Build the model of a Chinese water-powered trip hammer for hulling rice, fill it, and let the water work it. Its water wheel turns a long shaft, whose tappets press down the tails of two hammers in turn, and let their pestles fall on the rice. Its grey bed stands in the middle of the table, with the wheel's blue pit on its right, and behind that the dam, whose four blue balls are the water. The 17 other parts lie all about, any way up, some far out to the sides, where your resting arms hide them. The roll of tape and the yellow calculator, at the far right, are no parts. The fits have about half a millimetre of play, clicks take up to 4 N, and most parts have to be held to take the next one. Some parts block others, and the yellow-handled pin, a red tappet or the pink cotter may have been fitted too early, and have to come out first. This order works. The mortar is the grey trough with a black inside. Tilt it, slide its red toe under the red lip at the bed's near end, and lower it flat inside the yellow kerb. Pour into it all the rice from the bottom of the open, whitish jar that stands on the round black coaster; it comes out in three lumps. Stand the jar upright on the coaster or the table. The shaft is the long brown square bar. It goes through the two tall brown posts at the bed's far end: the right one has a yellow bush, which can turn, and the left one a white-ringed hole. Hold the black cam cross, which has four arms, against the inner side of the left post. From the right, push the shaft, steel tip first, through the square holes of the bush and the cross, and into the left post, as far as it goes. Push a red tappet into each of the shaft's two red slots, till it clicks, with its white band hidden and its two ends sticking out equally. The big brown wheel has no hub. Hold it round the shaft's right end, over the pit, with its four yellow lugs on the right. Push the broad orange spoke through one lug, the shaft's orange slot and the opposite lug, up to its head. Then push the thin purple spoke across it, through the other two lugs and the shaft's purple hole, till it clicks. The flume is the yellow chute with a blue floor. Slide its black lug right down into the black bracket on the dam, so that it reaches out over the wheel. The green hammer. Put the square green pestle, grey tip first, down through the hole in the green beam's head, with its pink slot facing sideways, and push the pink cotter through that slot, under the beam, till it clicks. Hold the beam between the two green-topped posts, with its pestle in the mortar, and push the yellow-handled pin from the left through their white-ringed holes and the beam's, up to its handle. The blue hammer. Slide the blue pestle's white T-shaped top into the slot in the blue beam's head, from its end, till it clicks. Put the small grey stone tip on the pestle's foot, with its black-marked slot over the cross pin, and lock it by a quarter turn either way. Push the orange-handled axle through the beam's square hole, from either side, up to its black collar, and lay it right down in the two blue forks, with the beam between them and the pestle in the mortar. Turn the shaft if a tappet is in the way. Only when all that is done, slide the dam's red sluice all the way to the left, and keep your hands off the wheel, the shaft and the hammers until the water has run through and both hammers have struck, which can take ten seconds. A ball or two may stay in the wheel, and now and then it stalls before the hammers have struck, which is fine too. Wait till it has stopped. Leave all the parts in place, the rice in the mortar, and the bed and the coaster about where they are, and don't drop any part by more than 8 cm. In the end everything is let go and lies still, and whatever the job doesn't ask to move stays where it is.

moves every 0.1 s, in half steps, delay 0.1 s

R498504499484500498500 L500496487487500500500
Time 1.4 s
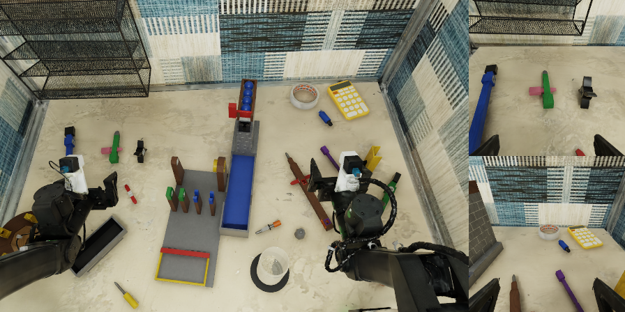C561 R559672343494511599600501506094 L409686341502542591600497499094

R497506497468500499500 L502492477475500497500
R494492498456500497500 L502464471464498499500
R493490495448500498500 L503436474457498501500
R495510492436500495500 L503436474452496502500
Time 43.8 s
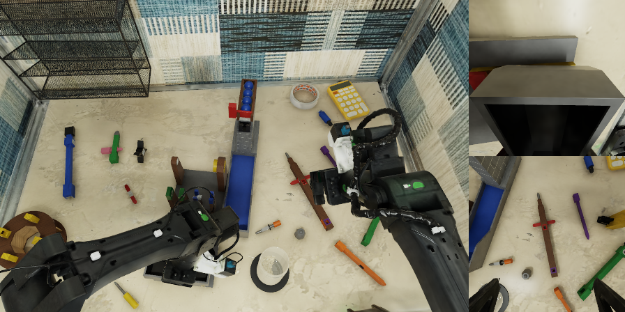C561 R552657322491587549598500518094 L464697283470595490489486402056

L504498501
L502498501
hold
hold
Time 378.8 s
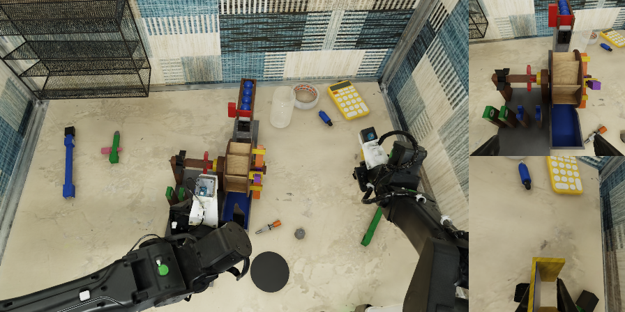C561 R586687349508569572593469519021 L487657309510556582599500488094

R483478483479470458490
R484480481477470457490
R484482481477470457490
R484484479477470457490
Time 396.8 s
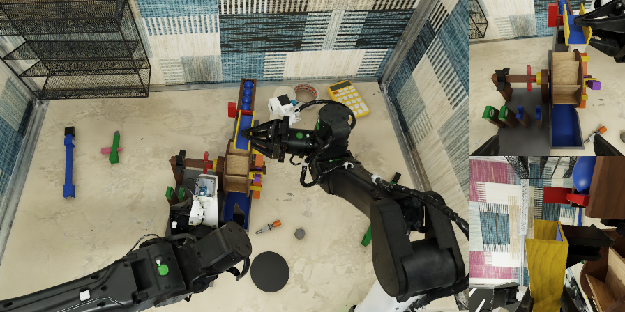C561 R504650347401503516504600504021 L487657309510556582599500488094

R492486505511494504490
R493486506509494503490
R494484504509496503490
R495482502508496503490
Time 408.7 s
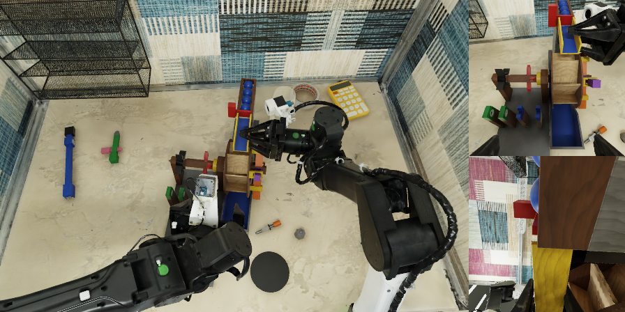C561 R503656350401502513502600505026 L487657309510556582599500488094

R499494497
R513496494
R529498491496496499500
R550508485492498493500
R572518480490500488500
R554494480496504475491
R524466481506506466490
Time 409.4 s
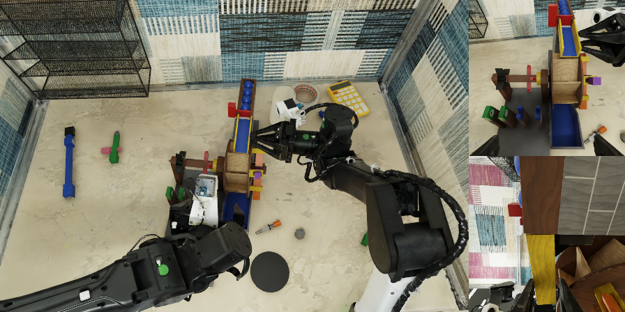C561 R511659350401507515507600501024 L487657309510556582599500488094

R504440489515510459487
R498424493524512453492
R501434492521514448492
R505448493518516447500
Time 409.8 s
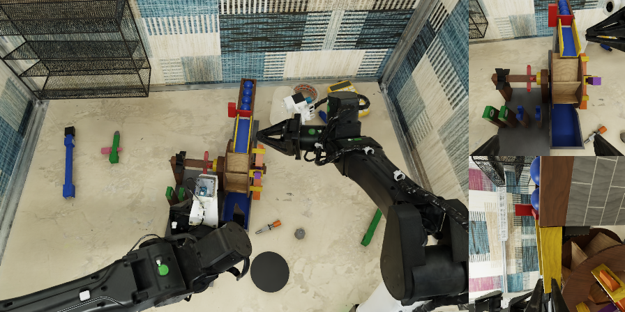C561 R513654350406525521526596502007 L487657309510556582599500488094

R508452496516518446495
R510450497516518446500
R508446503519518447500
R505444508521520448500
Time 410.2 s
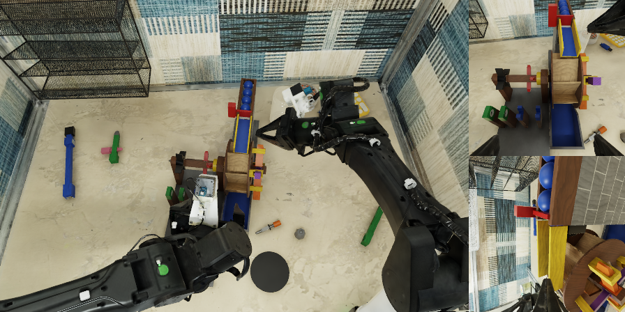C561 R512652350417549528552586503000 L487657309510556582599500488094

R503452514523520449500
R501458520523522449500
R503462527523522449500
R503468533523524449500
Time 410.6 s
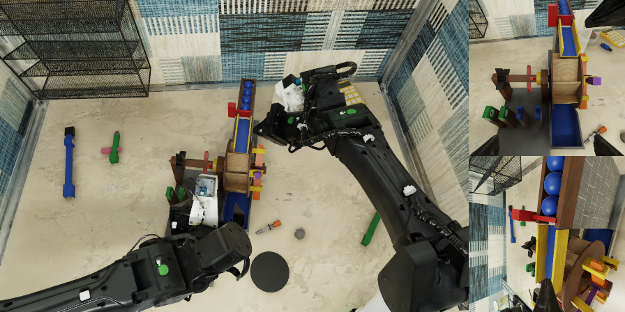C561 R510649350435567536573568504000 L487657309510556582599500488094

R503476537521524450500
R503486537519526449500
R505486538519526449500
R505480538521526450500
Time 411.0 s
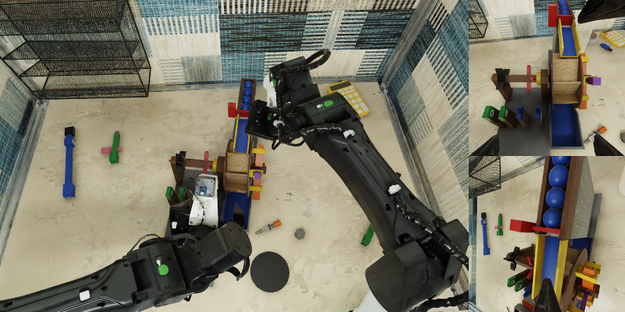C561 R508650353457579545588547502000 L487657309510556582599500488094

R507474539521526450500
R507472539521528450500
R508472537522528453500
R510472531522528459500
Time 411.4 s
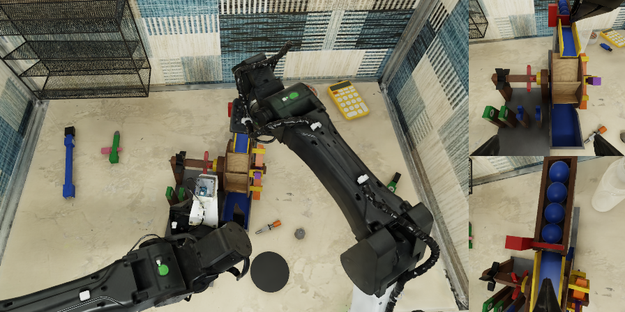C561 R505651358483584552598521498000 L487657309510556582599500488094

R514472526519524466500
R513472522517522478500
R511476517516518487500
R506480513514514492500
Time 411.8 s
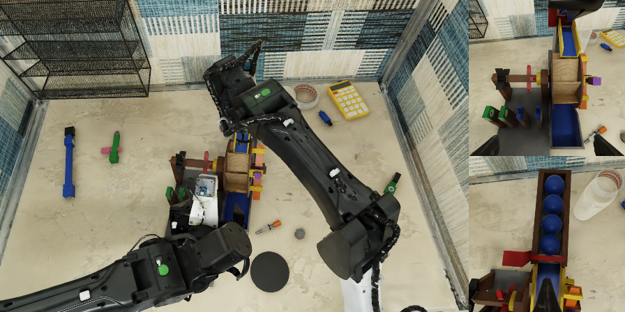C561 R505652360502583556600502493000 L487657309510556582599500488094

R499480515514512497500
R494478515513510500500
R494474515513510505500
R495468513514510507500
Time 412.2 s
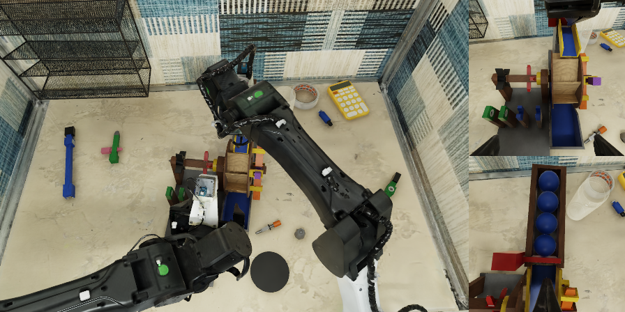C561 R506654361508583556600496491000 L487657309510556582599500488094

R495464513514508507500
R495464513514508509500
R493464512514508509500
R494470511512506509500
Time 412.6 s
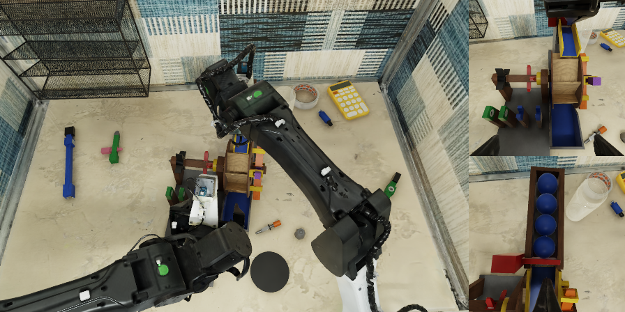C561 R506653361509582557599496490000 L487657309510556582599500488094

R495478507509504505500
R498486506507502505500
R499488504
R499488502
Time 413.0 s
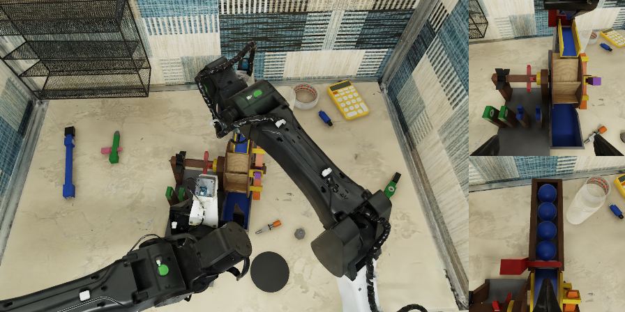C561 R505651362509580559599499487000 L487657309510556582599500488094

R502492501
R503494499
R503494497
R503494497
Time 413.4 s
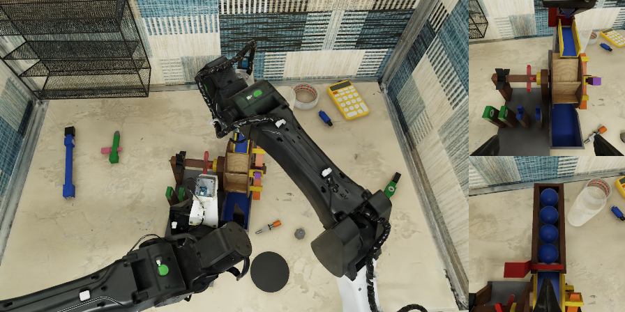C561 R505651363508579560599500487000 L487657309510556582599500488094

R503494497
R503496497
R503496497
R503498497
hold
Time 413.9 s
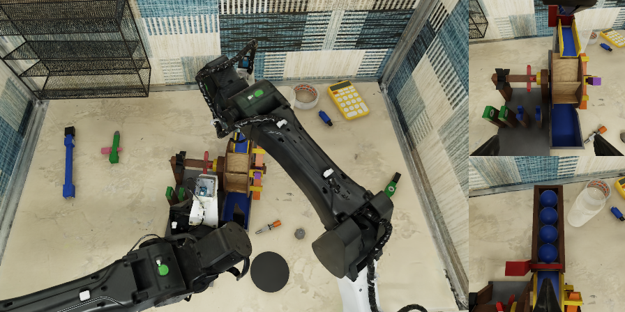C561 R505650362508579561599500487000 L487657309510556582599500488094

R501504498
R501504498
R500504500
hold
R498508499
R497514501
R495518502
